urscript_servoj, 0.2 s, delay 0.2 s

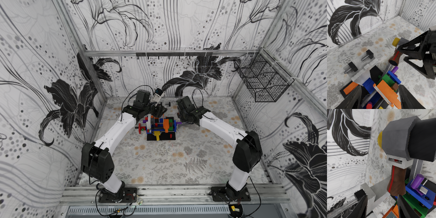R joints 37 104 90 -35 21 105, 424 -61 209, 71 9 -70, -67 -21 -71, 47. L joints -23 93 84 -29 22 7, 405 68 269, 55 -61 -58, -70 -71 9, 55. Camera -129 58 895, 64 0 -77, -1 -100 -1
servoj([0.6402, 1.8129, 1.5722, -0.6150, 0.3592, 1.8342]) # right
rq_move(128) # right
servoj([-0.4041, 1.6186, 1.4627, -0.5138, 0.3785, 0.1237]) # left
rq_move(108) # left

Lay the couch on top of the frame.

servoj([0.8361, 1.7923, 1.5195, -0.7333, 0.5660, 1.6800]) # right
rq_move(129) # right
servoj([-0.3244, 1.5231, 1.4119, -0.6657, 0.2746, -0.1384]) # left
rq_move(105) # left
